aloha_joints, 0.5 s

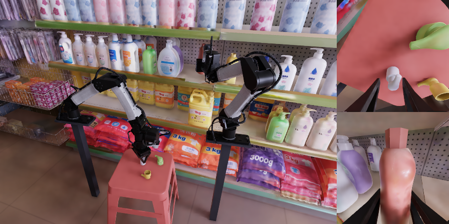R joints 36 61 32 30 19 0, 333 -250 427, 96 28 0, 28 -96 0, 53. L joints -97 148 83 -26 0 -55, -48 19 -29, 0 0 -100, -66 -75 0, 47. Camera -844 -299 774, 84 18 -51, 21 -98 0
[-1.690, 2.575, 1.453, -0.448, 0.004, -0.966, 0.49, 0.622, 1.073, 0.553, 0.525, 0.335, 0.003, 0.56]

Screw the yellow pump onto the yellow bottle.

[-1.691, 2.624, 1.478, -0.424, 0.007, -0.958, 0.46, 0.622, 1.073, 0.553, 0.524, 0.335, 0.003, 0.13]
